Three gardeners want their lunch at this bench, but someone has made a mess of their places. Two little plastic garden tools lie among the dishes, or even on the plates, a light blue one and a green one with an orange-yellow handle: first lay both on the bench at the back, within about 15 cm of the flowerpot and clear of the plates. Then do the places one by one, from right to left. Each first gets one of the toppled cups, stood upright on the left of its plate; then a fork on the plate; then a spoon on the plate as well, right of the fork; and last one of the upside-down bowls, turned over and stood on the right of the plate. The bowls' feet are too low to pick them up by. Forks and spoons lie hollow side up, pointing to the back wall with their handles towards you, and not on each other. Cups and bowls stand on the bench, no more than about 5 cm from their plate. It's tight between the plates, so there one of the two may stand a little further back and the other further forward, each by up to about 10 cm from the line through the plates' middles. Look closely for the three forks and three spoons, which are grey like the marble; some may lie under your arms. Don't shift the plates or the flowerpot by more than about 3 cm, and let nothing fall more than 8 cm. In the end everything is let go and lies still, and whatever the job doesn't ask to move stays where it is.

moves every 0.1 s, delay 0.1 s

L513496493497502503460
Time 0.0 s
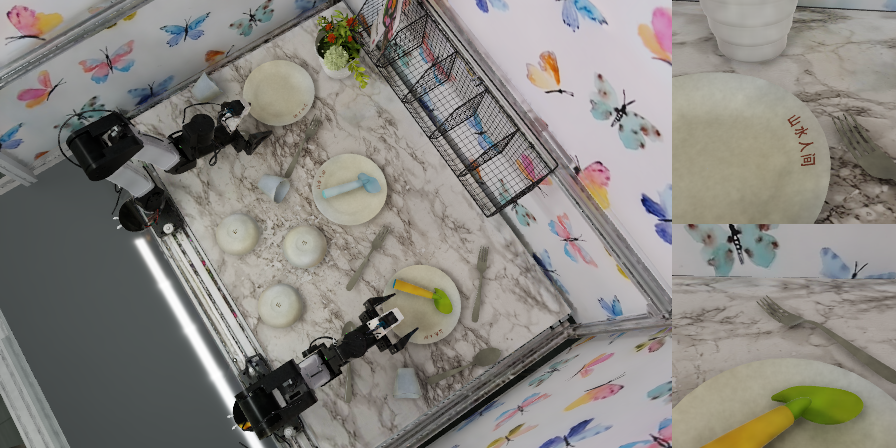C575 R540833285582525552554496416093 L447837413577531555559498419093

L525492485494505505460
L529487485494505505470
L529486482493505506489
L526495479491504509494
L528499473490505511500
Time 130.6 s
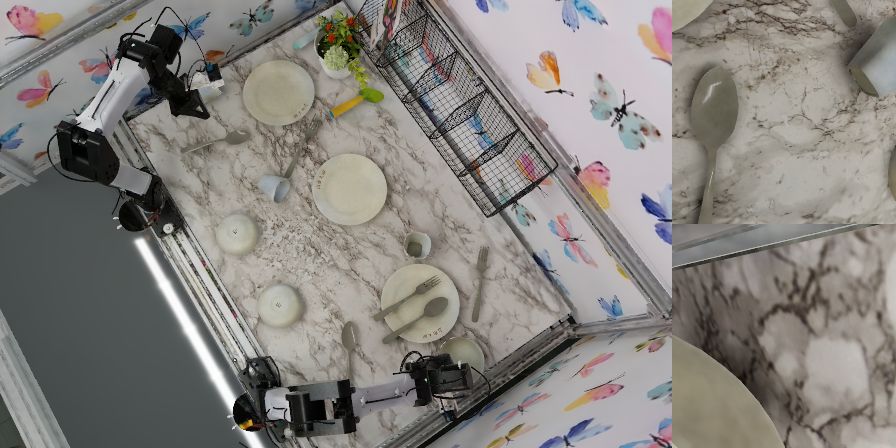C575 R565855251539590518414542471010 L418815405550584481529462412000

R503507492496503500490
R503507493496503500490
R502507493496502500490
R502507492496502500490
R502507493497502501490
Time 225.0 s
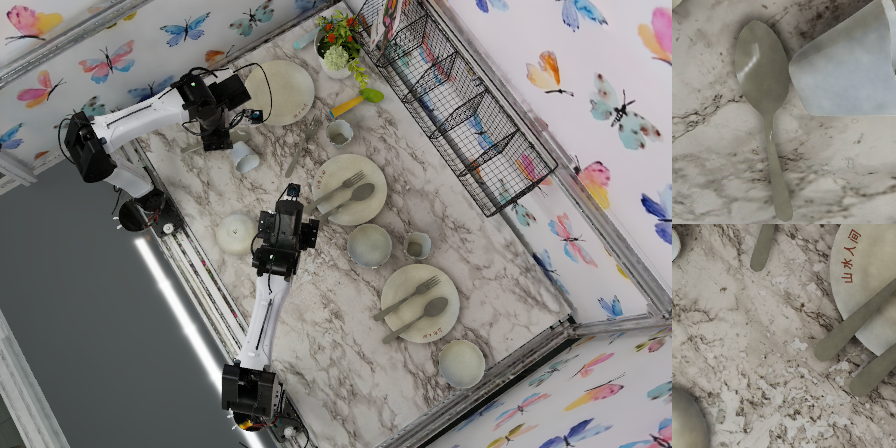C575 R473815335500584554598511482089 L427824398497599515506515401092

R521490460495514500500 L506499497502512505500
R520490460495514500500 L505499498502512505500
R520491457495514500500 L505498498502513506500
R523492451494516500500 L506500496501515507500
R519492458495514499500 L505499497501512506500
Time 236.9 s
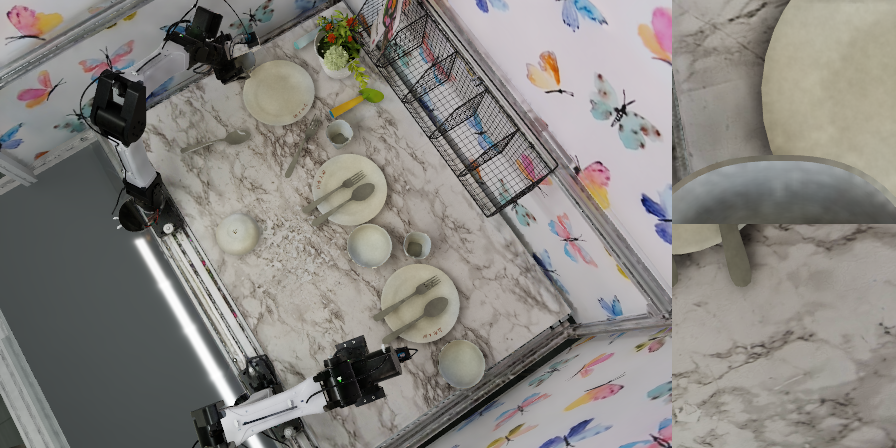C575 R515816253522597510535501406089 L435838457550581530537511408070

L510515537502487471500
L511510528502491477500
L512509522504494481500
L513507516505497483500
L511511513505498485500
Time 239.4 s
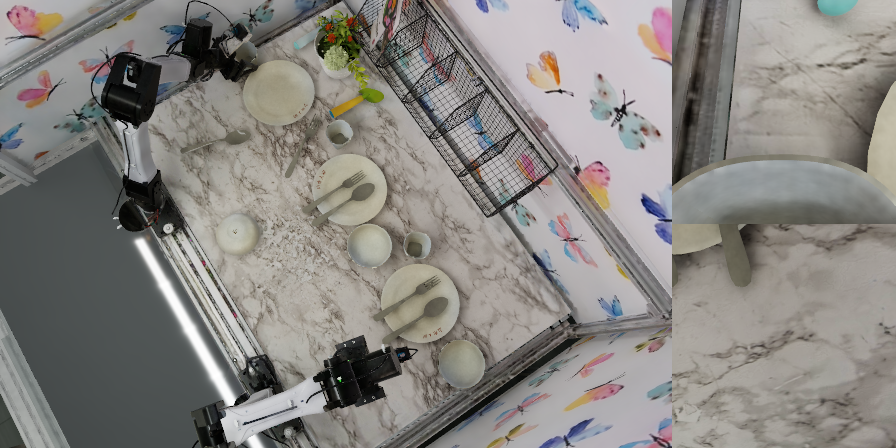C575 R515816253522597510535501406089 L436852468567563541554498416070

hold
L500499500501500500520
L500499500500500500520
L500500500500500500512
L500502498
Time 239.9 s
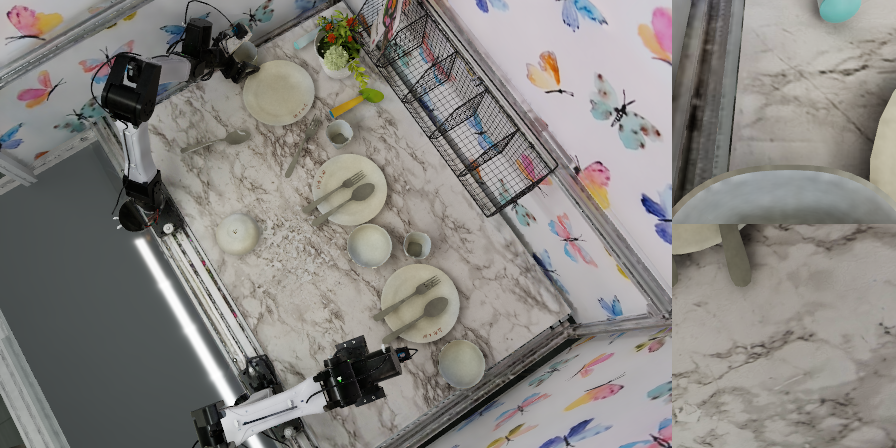C575 R515816253522597510535501406089 L436852468567562541554499416089

L500502498
L499501499
L491485494
L484468489
L482451479494499501495
L484438473490498502495
L497445461483496504490
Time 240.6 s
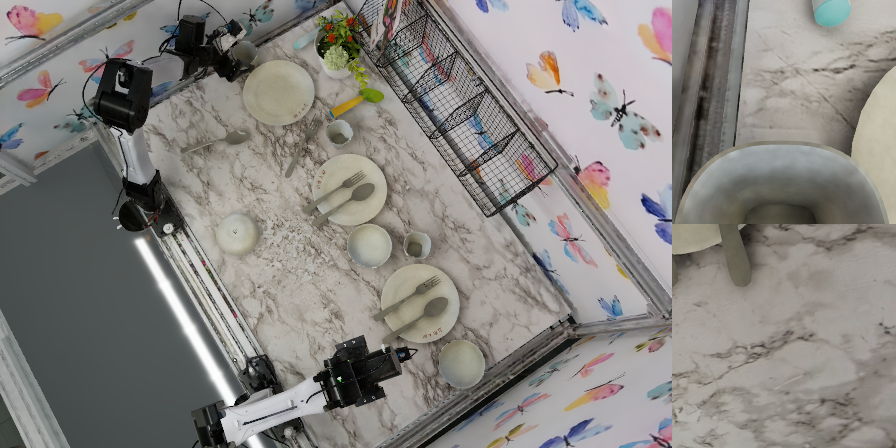C575 R515816253522597510535501406089 L432838463566564540555495417083

L508456452477495505490
L514474448475494507490
L516485447475493509490
L513490452477491510490
L504492469484492508490
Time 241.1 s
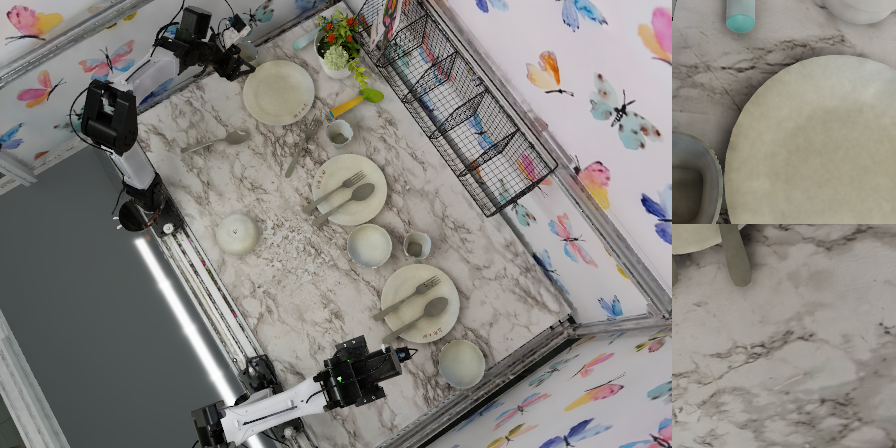C575 R515816253522597510535501406089 L441828446561576523558477422065

L505489471488491508490
L508488470489491509490
L514485465489490510490
L512484473493493508490
L509487474493491509490
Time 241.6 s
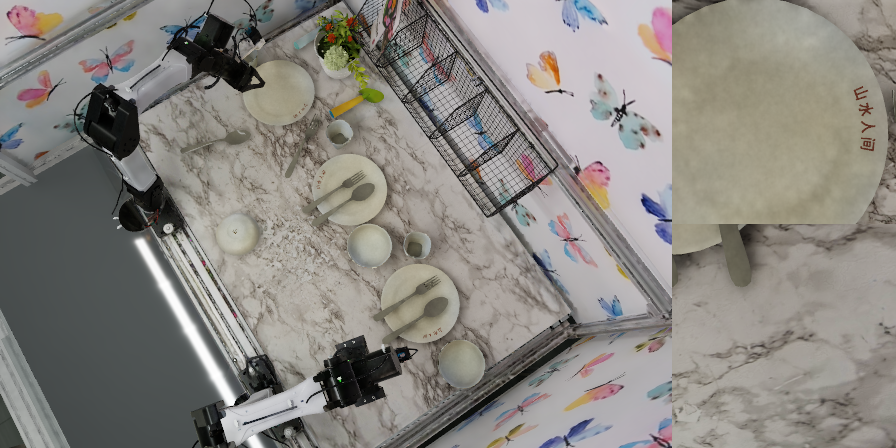C575 R515816253522597510535501406089 L448826434553583515564472428048

L508491472493489511490
L512491467492489512490
L509493474494491510491
L508499476495490512495
L508506475494488515500
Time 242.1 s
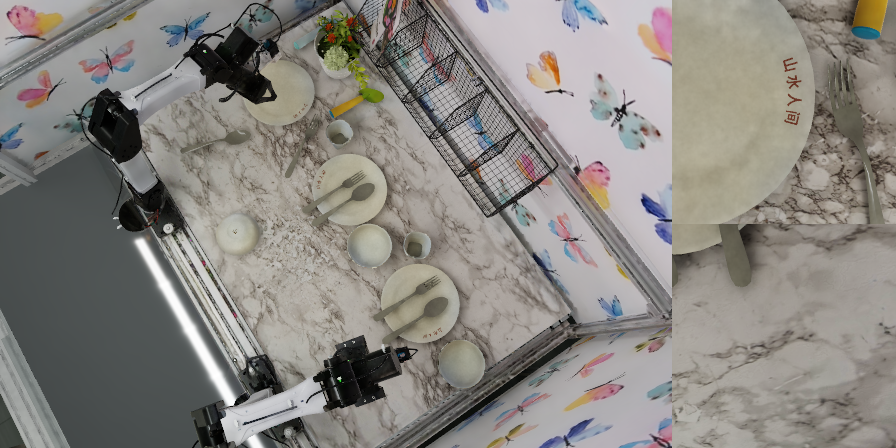C575 R515816253522597510535501406089 L456823422543589511572473437032

L513509470494487517500
L509508476495490514500
L506510479497489515500
L507512481499487516500
L512513479500487517500
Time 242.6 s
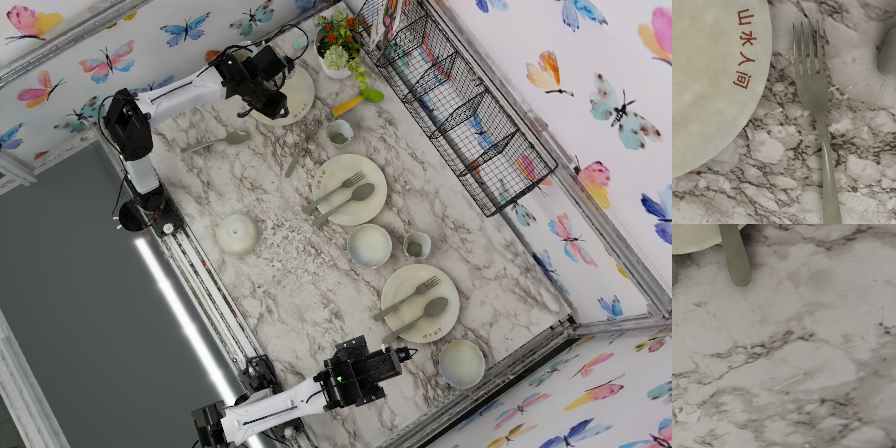C575 R515816253522597510535501406089 L463826412531595509581479445032

L509511480500490515500
L504511486502491514500
L500510491503491512500
L500509494504492512500
L500509493503493511500
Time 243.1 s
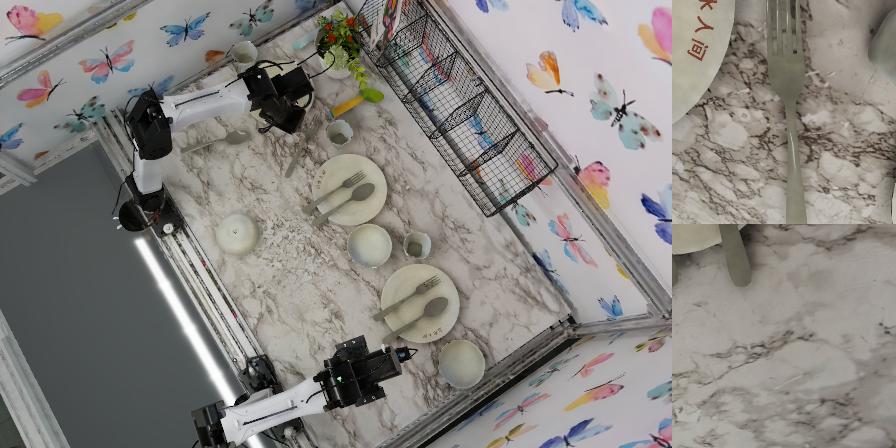C575 R515816253522597510535501406089 L471831404519598509586488451032

L499507494503495510500
L497505497504495509500
L496504498504496508500
L496504498504496508500
L496505498503497508500
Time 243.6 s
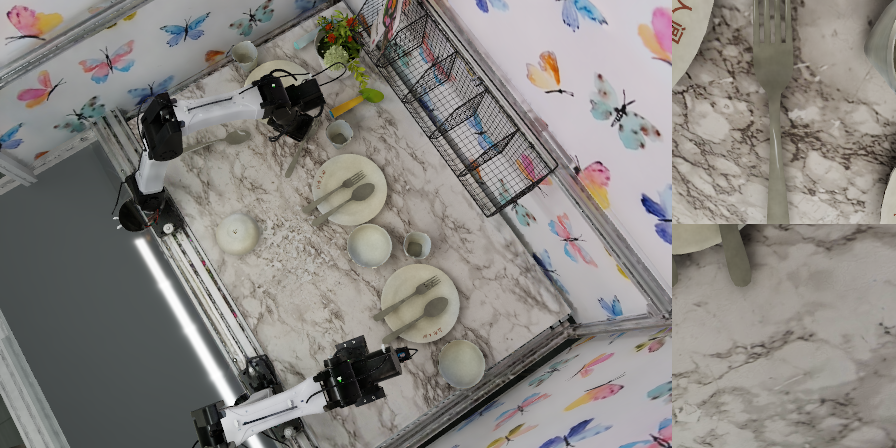C575 R515816253522597510535501406089 L474833401514598511589492454032

L497505498503497508500
L495504499503498507500
L493502501503498507500
L491501502503499506500
L492501503503499506500
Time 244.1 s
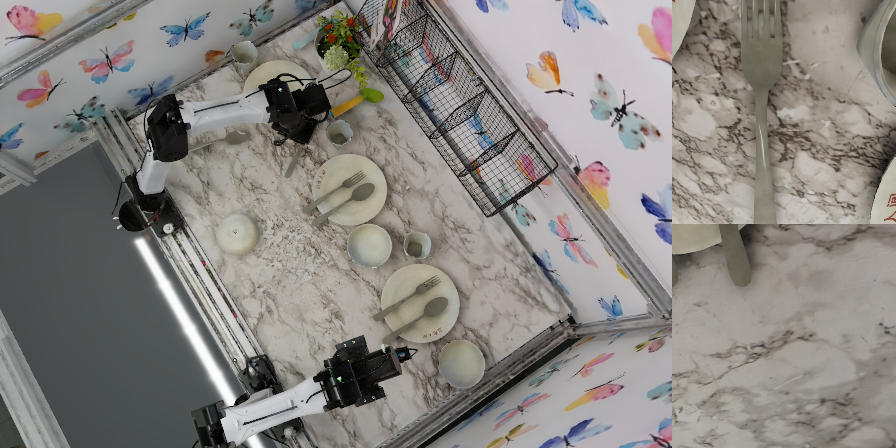C575 R515816253522597510535501406089 L475834400512599511590494456032

L492501503503499506500
L492501503503499506500
L493501502503500505500
L494501501502500503500
L497500501
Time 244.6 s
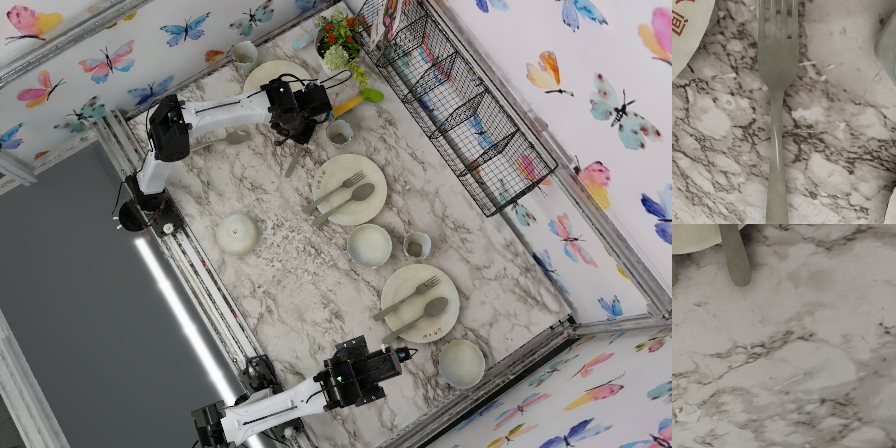C575 R515816253522597510535501406089 L474834400508599514590499456032

hold
hold
hold
hold
L501515501
L501530502
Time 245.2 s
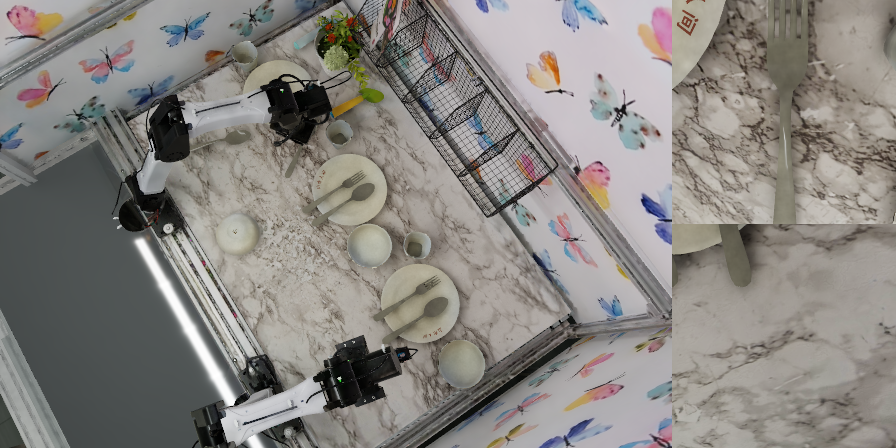C575 R515816253522597510535501406089 L473834400507599514590500456032

L500539502
L502544504
L506545506
L507536506501501497500
L507532505501501497500
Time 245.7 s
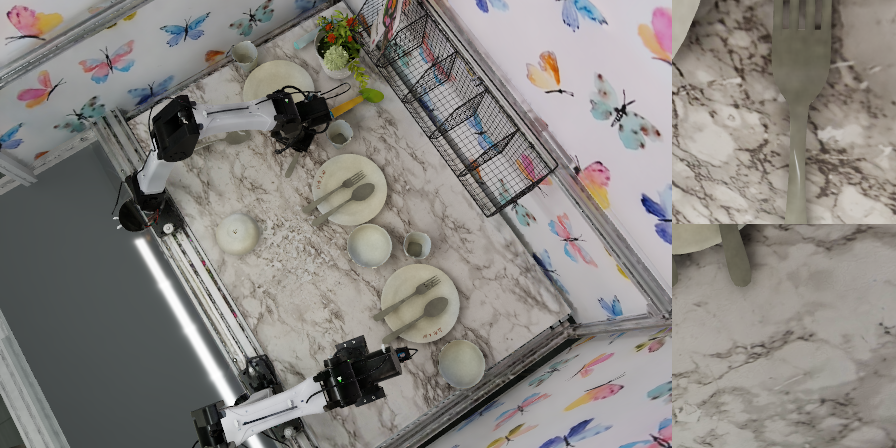C575 R515816253522597510535501406089 L472850400504599513590502456032

L508527506501501497500
L506524506
L503523505
L501517504
L500512504
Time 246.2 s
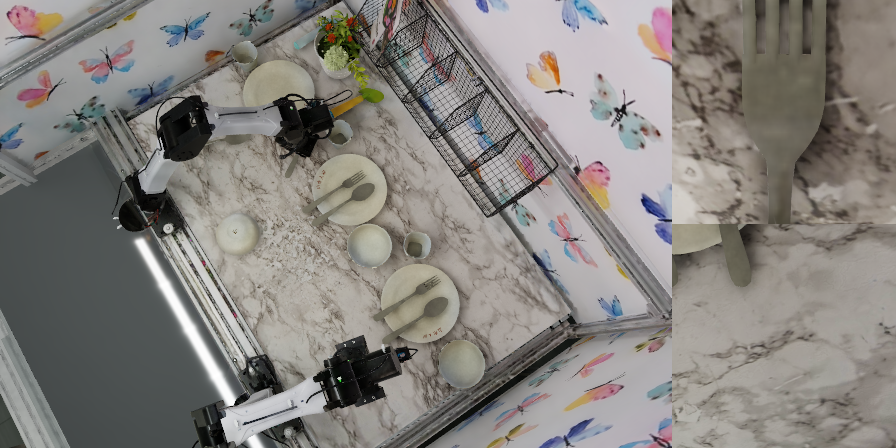C575 R515816253522597510535501406089 L474858401506599514590500456032

L500508504500501499492
L498507503500501500492
L496506503500501501484
L496506503499501501484
L496506502499501501487
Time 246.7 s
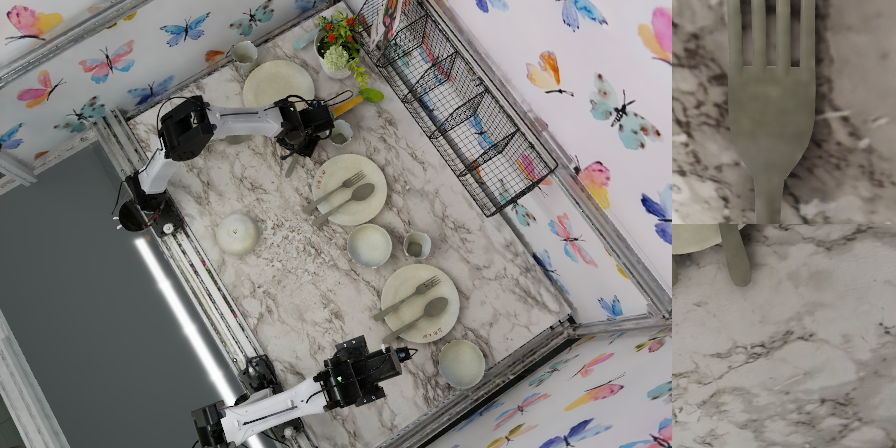C575 R515816253522597510535501406089 L475859401508599514590500456010

L496506502499501501491
L497505501500500501493
L497505501500500501493
L496505501499500501495
L496505501
L497497501
L497489500
L497473500
L498457501
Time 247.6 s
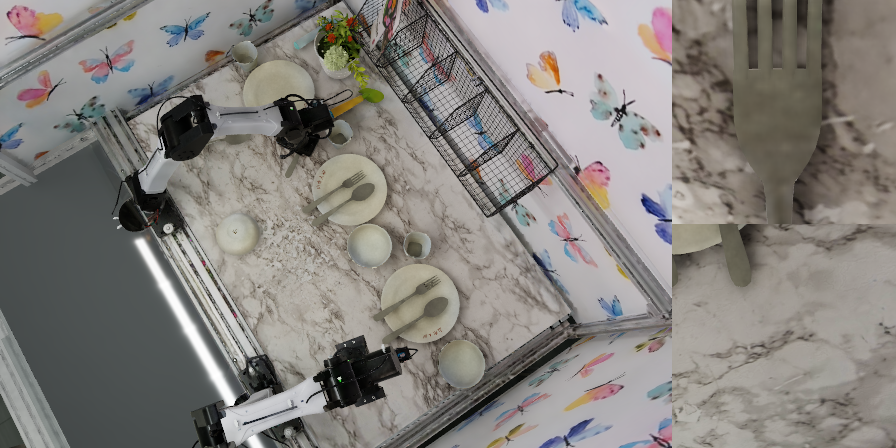C575 R515816253522597510535501406089 L474858402506599514589501455008

L500459501
L503465500
L501474499
L502476499501500496492
L505475500501500495492
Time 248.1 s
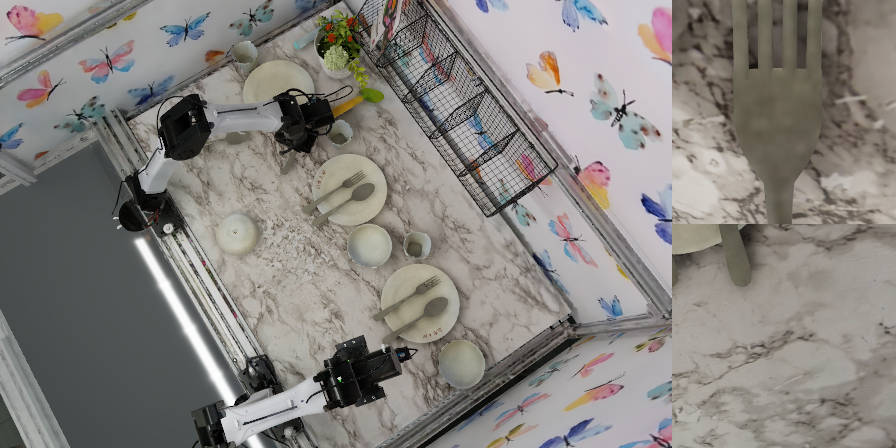C575 R515816253522597510535501406089 L473854402503599513589503455008

L506475500502500495492
L506477500501500495492
L506484500501500496492
L504493500
hold
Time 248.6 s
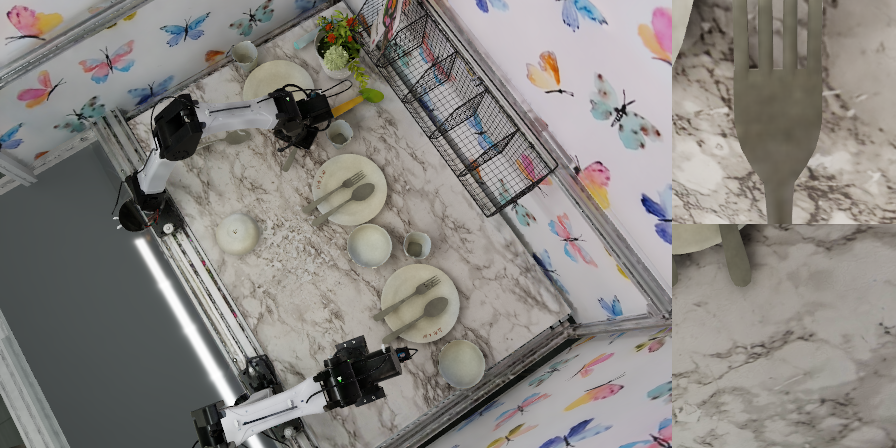C575 R515816253522597510535501406089 L474847402508599514589500455008

L500503498
L500503499
L501503499
L501503500
L501503499
L501503500
L500503500
L500503500
L500503500
L500502500
L500502500
L500503500
L500502500
L500502500
L500502500
L493498512499504501492
L486493525499508502492
L483490531499509502493
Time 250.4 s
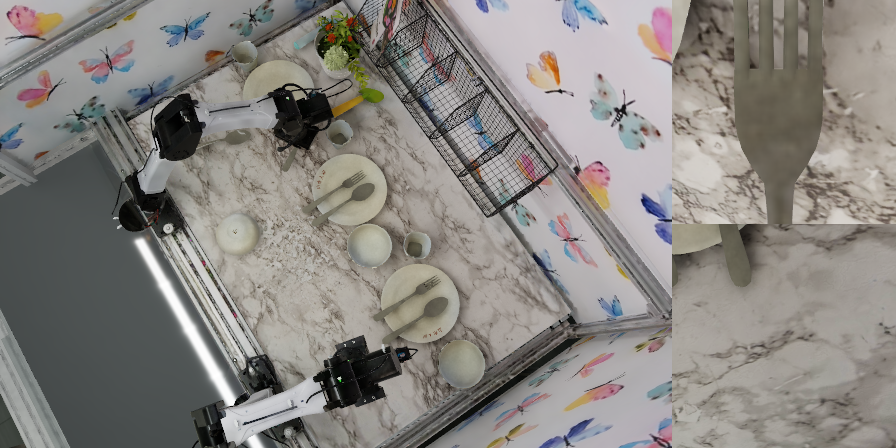C575 R515816253522597510535501406089 L473847404507599513588500453008

L479486536499511502492
L478484533499513503492
L476483532498516503492
L481485523498513502492
L480489524498514502492
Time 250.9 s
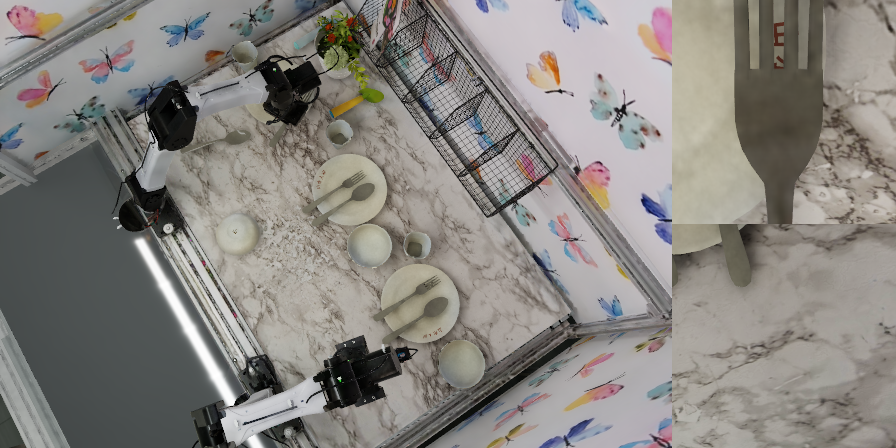C575 R515816253522597510535501406089 L465843421506599511582501443008

L478491525498515502492
L476491531498516501492
L480493526498513501492
L481500526498514501492
L482508526497516502492
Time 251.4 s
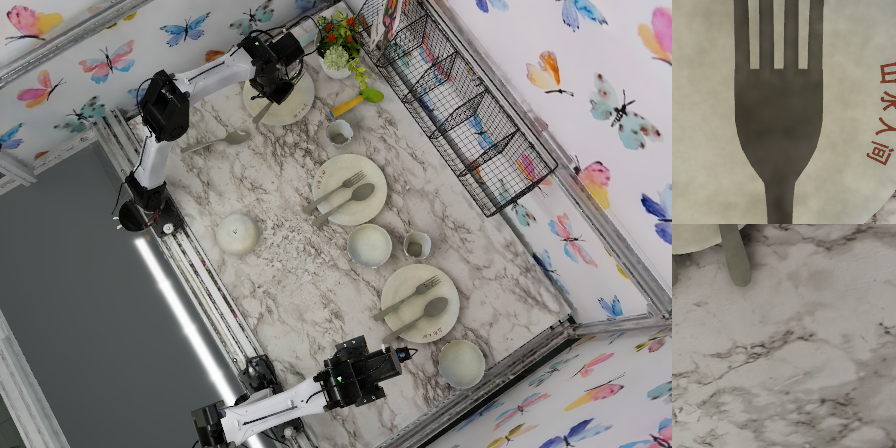C575 R515816253522597510535501406089 L457840433507599510575501434008

L480512529497518501493
L483510523497514501492
L485514519498513500492
L492516513499513499492
L495519510499512499492
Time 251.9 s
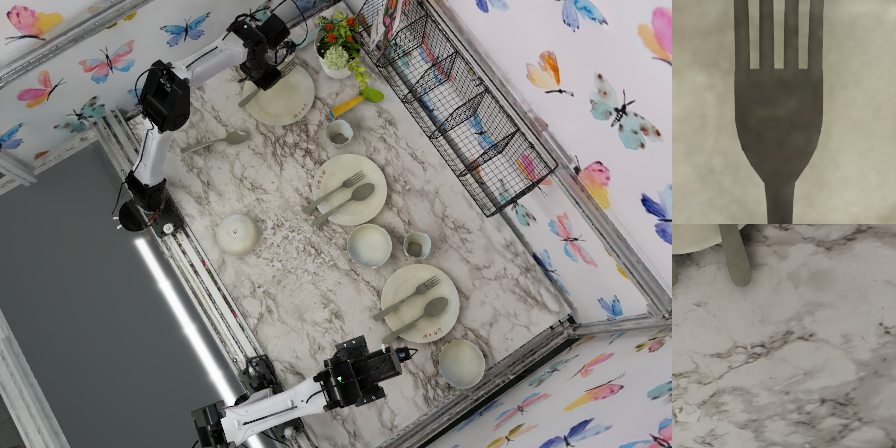C575 R515816253522597510535501406089 L450845442505600506565501424008

L495520508498511499493
L494518505498508499493
L495517502498505499492
L497516499498503499492
L499516497
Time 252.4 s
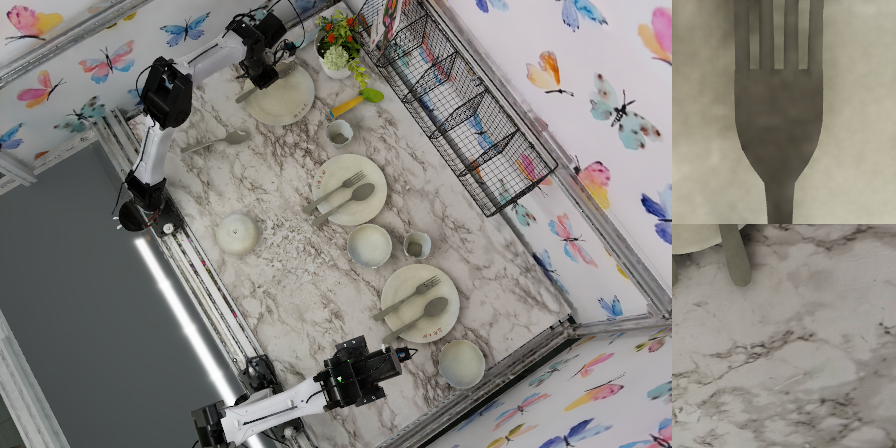C575 R515816253522597510535501406089 L449849445507600505558500418008

L499516497
L499516497
L499514498
L499513497
L498512497
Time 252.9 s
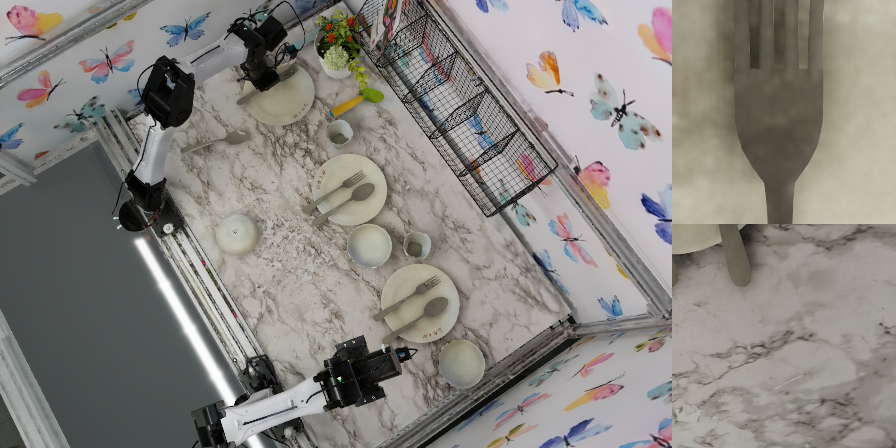C575 R515816253522597510535501406089 L449853445507600505557500418008

L498510496498501500517
L498509496498501500517
L497508496498500500513
L497508496
L497508495
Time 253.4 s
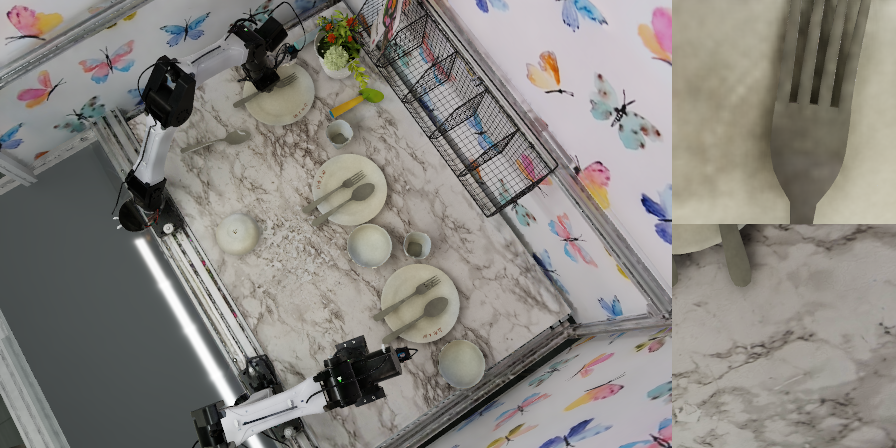C575 R515816253522597510535501406089 L450854445508600505557500418023

L497508495
L497506496
L498503498
hold
hold
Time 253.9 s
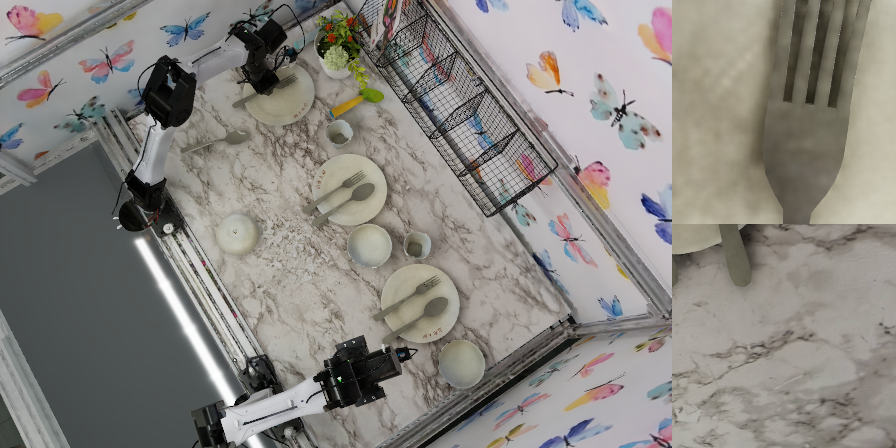C575 R515816253522597510535501406089 L449855444507600504557499418023

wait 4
L498482498500501500500
L496464497500502501500
L484450487500505501508
L474437480501509501508
L465443472502510501505
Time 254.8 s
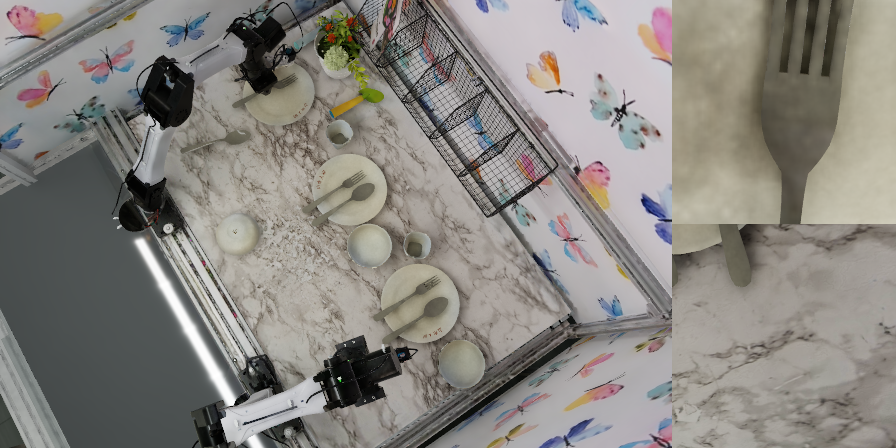C575 R515816253522597510535501406089 L446849442505600501554498416030

L462453468502510501500
L463469468501509502500
L465479468500509502500
L467483469501509502500
L470483470502509501500
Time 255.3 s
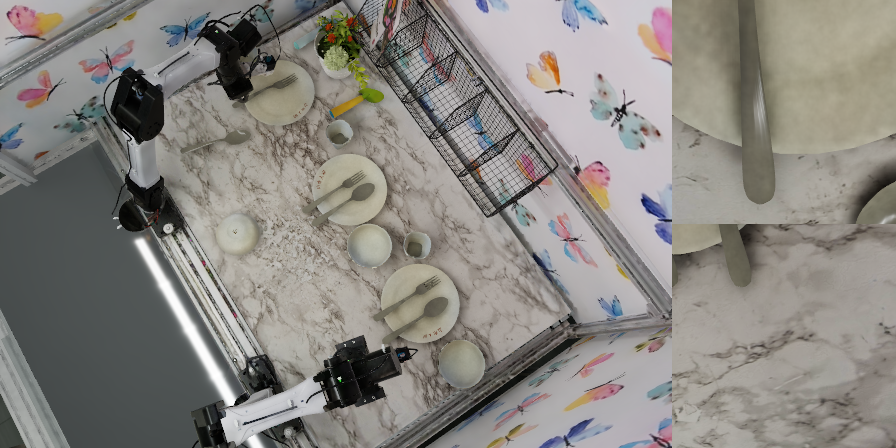C575 R515816253522597510535501406089 L431839429503600499545497411031

L473482470503509500500
L474483469503510500500
L475485469503510501500
L482486477503508500500
L485488480503507501500
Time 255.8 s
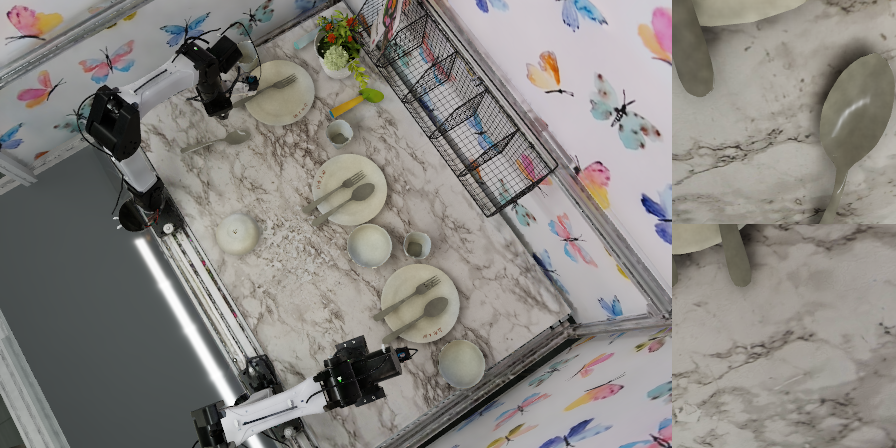C575 R515816253522597510535501406089 L421836416502600498536497407031

L487490481502507501500
L487491480502507501500
L489490482502507501500
L491490485502506501500
L492491487502505501500
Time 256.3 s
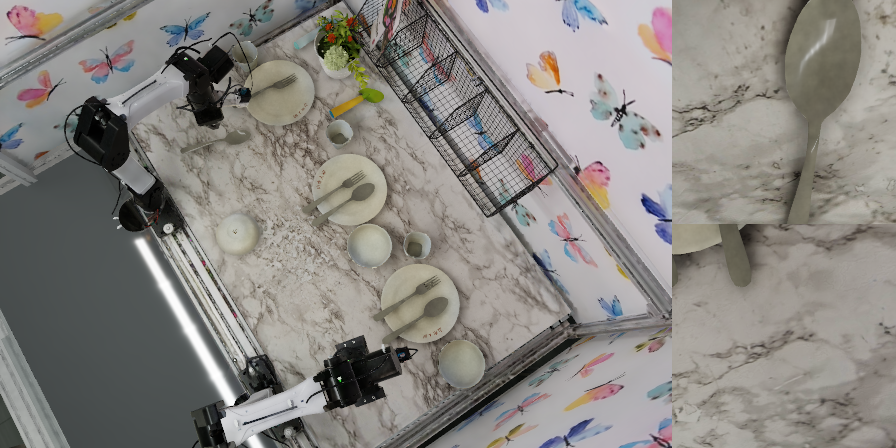C575 R515816253522597510535501406089 L417836410501600497529497404031

L492492488502505501500
L492492489502504501500
L493491489503504501500
L493492489503504501500
L494492491502504501500
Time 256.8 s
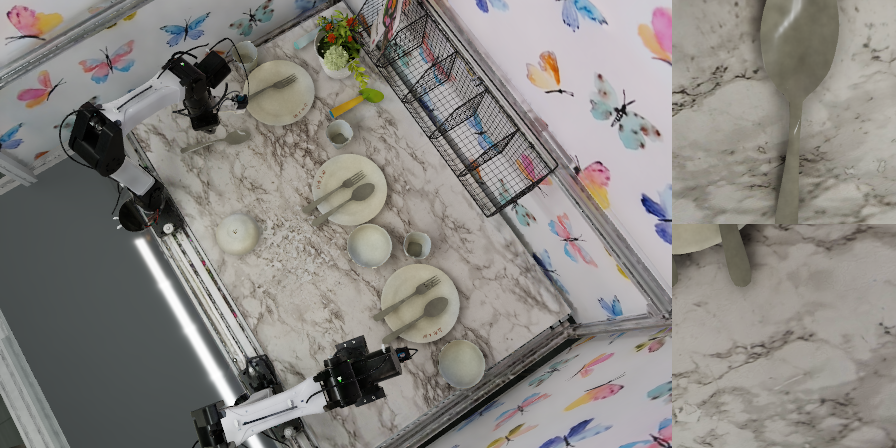C575 R515816253522597510535501406089 L415836407500600497526497403031

L496492494502503501500
L497492497
L497492497
L498492497
L498492497
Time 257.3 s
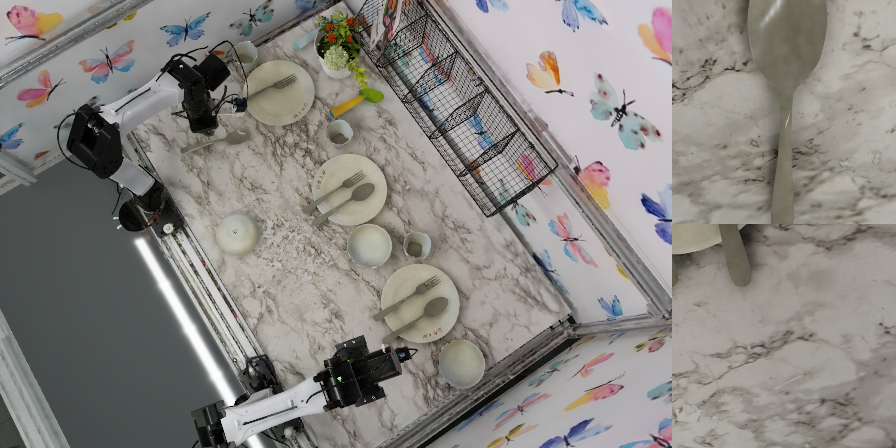C575 R515816253522597510535501406089 L414835406499600497524497403031

L498493498
L498495500
L499497500
hold
hold
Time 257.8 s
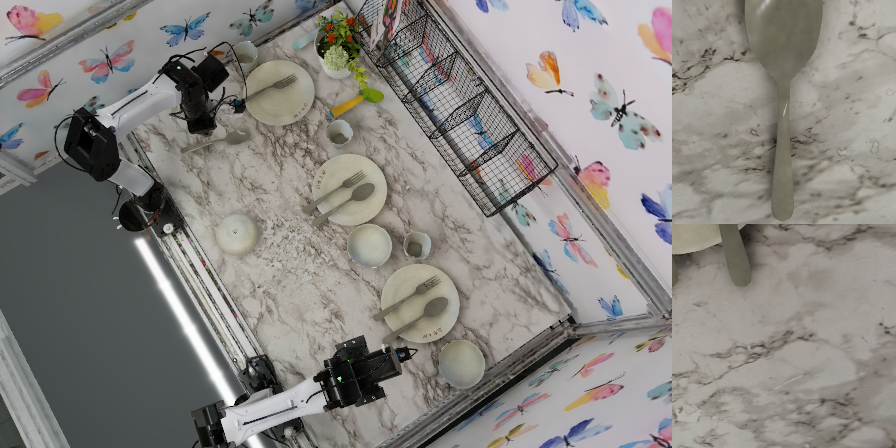C575 R515816253522597510535501406089 L414834405499600498523498403031

L502499501
L502499501
L502499501
L501499502
L501499502
L501499502
L501499501
L501499501
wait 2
L501514501
L502530501501499499500
L501540500
L501547500
L504549503500499499500
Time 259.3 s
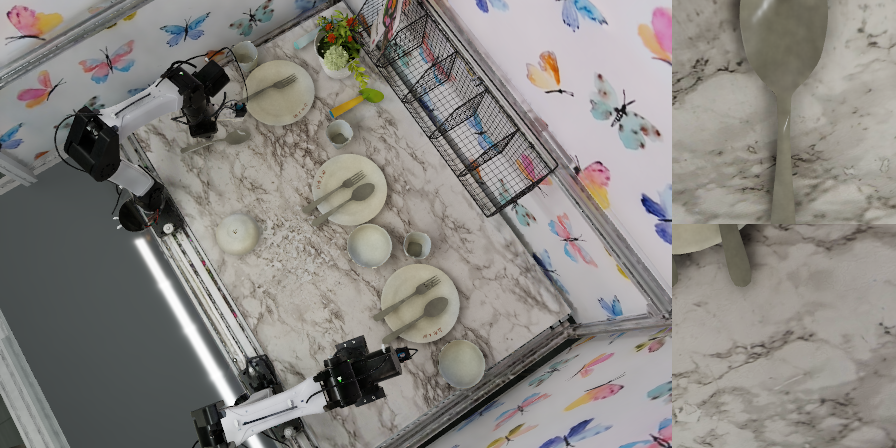C575 R515816253522597510535501406089 L414842405500600499523499403031

L504544503
L503540502
L503535502
L502532500
L500529498
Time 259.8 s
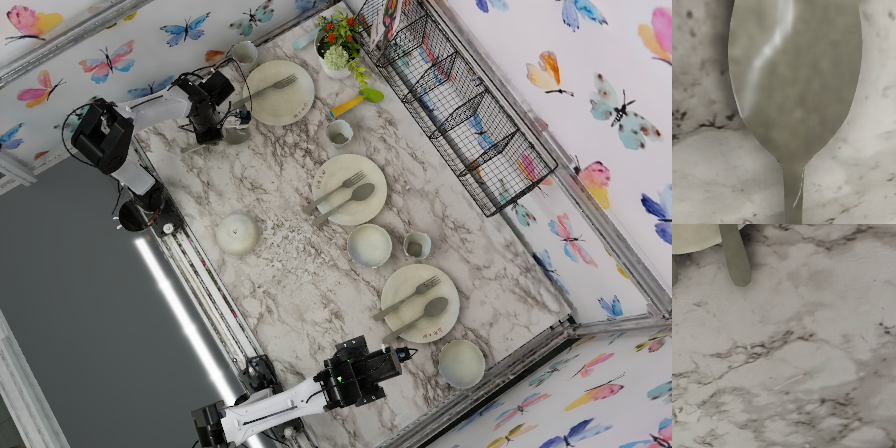C575 R515816253522597510535501406089 L415855406501600500523500403031

L499522497
L498517497
L497514495498498501492
L496513494497498501492
L495512492497498502484
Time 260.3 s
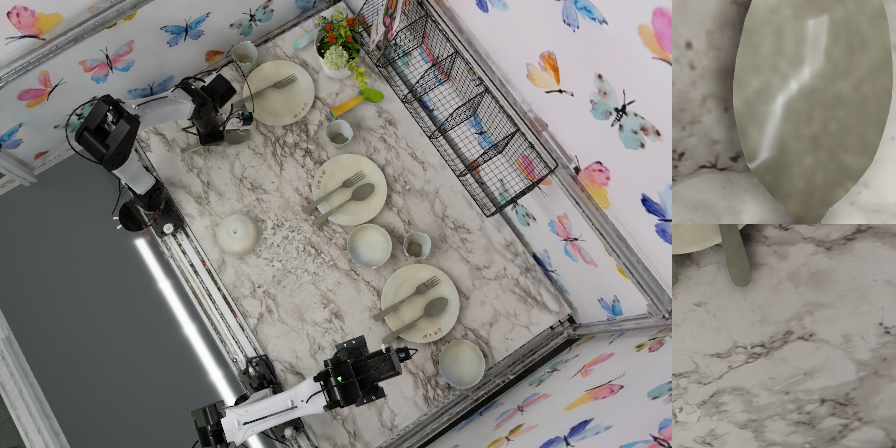C575 R515816253522597510535501406089 L416857407503600502523502403024

L494512492496499502485
L494511492496499502488
L495509493496499502491
L496508494497499502493
L496507493497500502493
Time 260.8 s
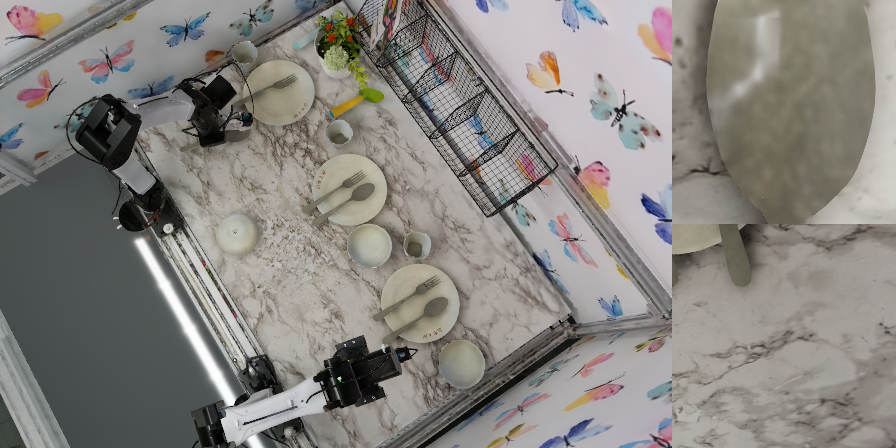C575 R515816253522597510535501406089 L415858407502600502523501403008

L496507494497499502495
L496507494497499502492
L496499494497499502492
L496491494497499502492
L496476494497500502492
L496460495497500502492
L499462498
L501472500
